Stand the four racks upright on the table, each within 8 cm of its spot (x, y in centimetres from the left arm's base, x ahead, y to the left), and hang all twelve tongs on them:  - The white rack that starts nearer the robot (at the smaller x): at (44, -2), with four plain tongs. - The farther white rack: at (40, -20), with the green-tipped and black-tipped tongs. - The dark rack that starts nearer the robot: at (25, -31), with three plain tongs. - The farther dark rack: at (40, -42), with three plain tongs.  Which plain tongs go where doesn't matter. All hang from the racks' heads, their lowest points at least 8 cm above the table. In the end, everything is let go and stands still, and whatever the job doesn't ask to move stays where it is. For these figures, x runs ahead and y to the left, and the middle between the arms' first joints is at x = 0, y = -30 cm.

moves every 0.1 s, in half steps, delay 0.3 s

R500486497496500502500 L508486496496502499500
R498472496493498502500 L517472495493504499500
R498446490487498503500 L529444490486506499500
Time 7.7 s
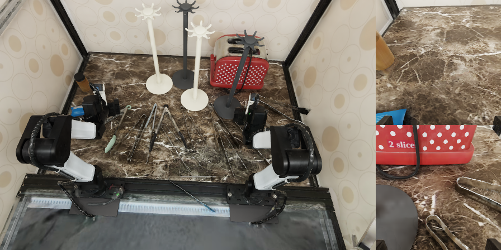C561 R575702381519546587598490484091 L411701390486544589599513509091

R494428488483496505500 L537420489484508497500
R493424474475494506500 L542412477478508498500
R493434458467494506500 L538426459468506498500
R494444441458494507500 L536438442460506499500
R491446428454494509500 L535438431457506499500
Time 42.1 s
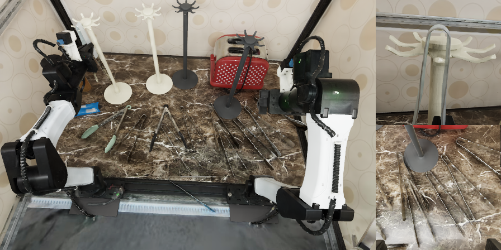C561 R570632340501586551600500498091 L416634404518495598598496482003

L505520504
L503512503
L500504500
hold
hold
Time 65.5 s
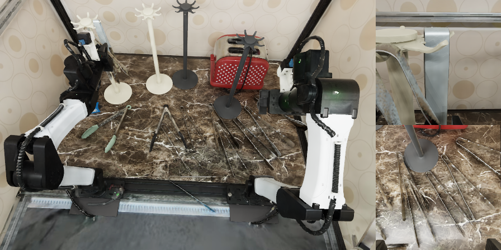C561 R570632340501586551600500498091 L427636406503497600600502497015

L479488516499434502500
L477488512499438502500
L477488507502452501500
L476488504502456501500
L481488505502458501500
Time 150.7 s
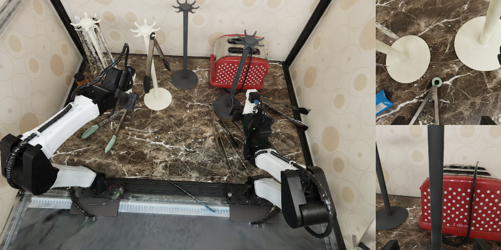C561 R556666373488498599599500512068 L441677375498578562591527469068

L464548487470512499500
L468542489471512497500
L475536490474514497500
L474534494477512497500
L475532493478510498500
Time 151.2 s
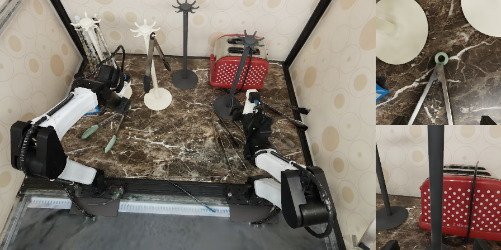C561 R556666373488498599599500512068 L432690373499591541588520458068

L485520490484508497500
L487516494487506497500
L488512496490504497500
L485514496490502497500
L487516494490502497500
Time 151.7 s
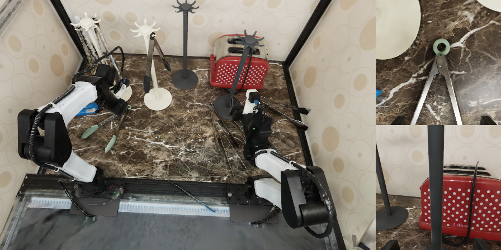C561 R556666373488498599599500512068 L427696373501596528585514450068

L487514494490502497500
L488514496490502497500
L488510496491502498500
L492506494494500498500
L493502492
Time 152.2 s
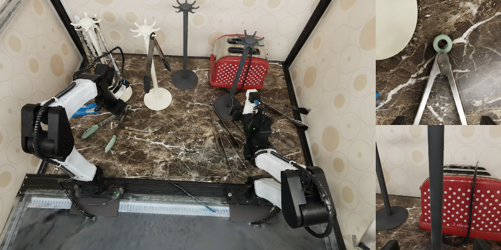C561 R556666373488498599599500512068 L426699373502598522584510447068

L496500492
L495500493
L495500493
L495500493
L498498496
hold
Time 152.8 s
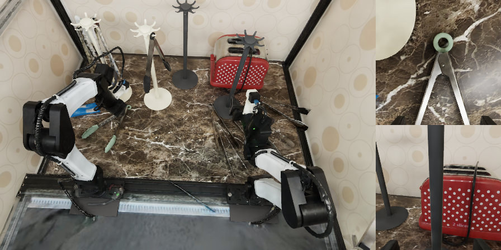C561 R556666373488498599599500512068 L425700373502598520584509446068

hold
hold
hold
hold
L501514508
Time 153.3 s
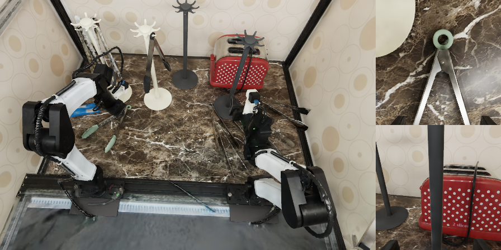C561 R556666373488498599599500512068 L424700373503598519584508446068

L505528517504500498500
L508542519
L510554516503502500500
L509558508
L508552506
L505546507
L506542505
L506538502
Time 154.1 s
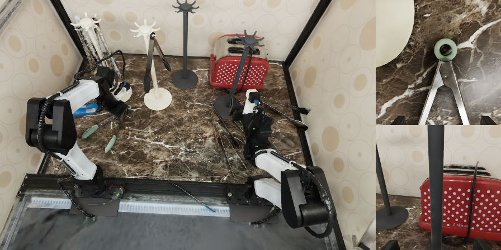C561 R556666373488498599599500512068 L425706375503598520584508446068

L504536498
L503536497497500500500
L501536493
L498536493494498501500
L499532492
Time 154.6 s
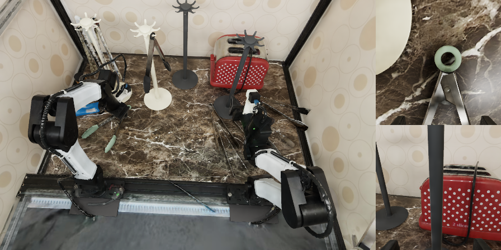C561 R556666373488498599599500512068 L425711377504598521584509447068

L502526491
L502520491
L502520491
L502520491
L502520491
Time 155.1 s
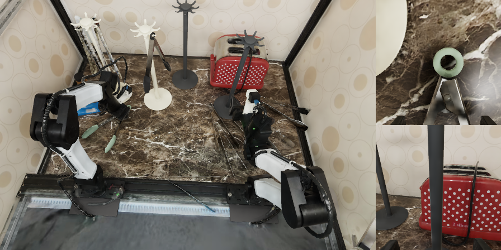C561 R556666373488498599599500512068 L425713377503598521584508446068

L502516491
L502510494
hold
hold
hold
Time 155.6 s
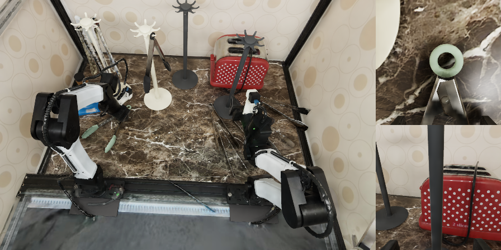C561 R556666373488498599599500512068 L425715376503598519584508447068

hold
L498500499499500502460
L498500499499500502460
L498500499499500502460
L500500497500500500469
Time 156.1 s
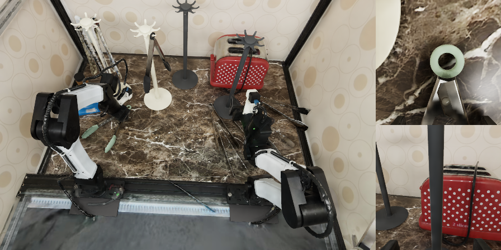C561 R556666373488498599599500512068 L425716376503598519585508447058

L500500497500500500474
L500500497499500502474
L500500497500500500474
L498476496
L496454492
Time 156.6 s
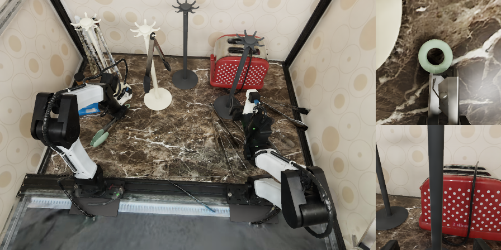C561 R556666373488498599599500512068 L425716376503598520585508447027

L496428492
L498406493
L515378497515504494490
L531364494523506488490
L546356488531506481490
L556352488537508476490
L555364498542506470490
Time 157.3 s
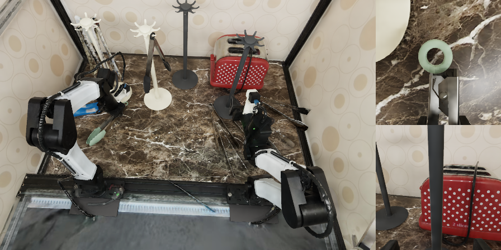C561 R556666373488498599599500512068 L425705374503598520584508447027

L554376510545506467490
L550394517546506465490
L551404523549506465490
L550412527553506463490
L549410532554506461490
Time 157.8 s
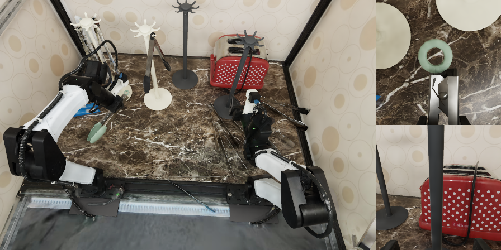C561 R556666373488498599599500512068 L433683371517590539584507446027

L547404540557508461490
L546396542560508461490
L543390542563508461490
L541382541565508460490
L539374541565510460490
